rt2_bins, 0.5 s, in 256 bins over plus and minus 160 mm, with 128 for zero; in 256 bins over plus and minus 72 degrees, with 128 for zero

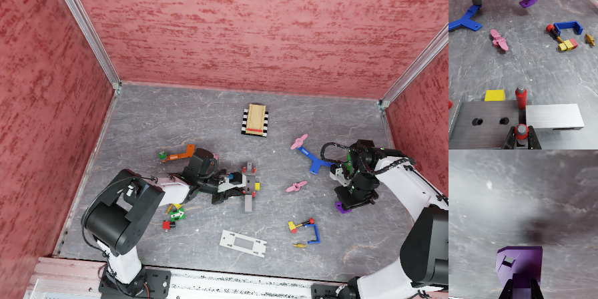R 263 -327 55, -21 -8 -97, 36 -93 0, 15. L 283 12 48, 0 -90 -43, -100 0 0, 11. Camera 25 54 827, 47 3 -88, 8 -100 1

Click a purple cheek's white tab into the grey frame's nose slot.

0 148 149 124 127 128 221 255 128 128 128 128 128 128 255
